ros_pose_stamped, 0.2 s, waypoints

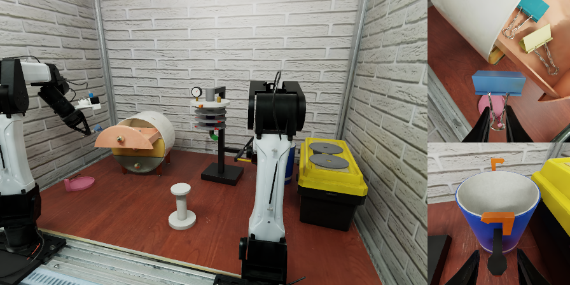R 473 -310 126, 88 -20 -42, -22 -98 0, 45. L 349 389 217, 38 -36 -86, -60 -80 7, 19. Camera -350 -300 462, 92 24 -32, 25 -97 0
right_pose: {position: {x: 0.4730, y: -0.3100, z: 0.1263}, orientation: {x: 0.838, y: -0.094, z: 0.534, w: 0.060}}
right_gripper: {position: 0.0450}
left_pose: {position: {x: 0.3494, y: 0.3885, z: 0.2168}, orientation: {x: 0.916, y: -0.297, z: 0.243, w: 0.116}}
left_gripper: {position: 0.0189}

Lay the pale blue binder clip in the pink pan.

right_pose: {position: {x: 0.4730, y: -0.3100, z: 0.1262}, orientation: {x: 0.838, y: -0.094, z: 0.534, w: 0.061}}
right_gripper: {position: 0.0448}
left_pose: {position: {x: 0.3547, y: 0.4076, z: 0.1970}, orientation: {x: 0.939, y: -0.237, z: 0.236, w: 0.080}}
left_gripper: {position: 0.0000}
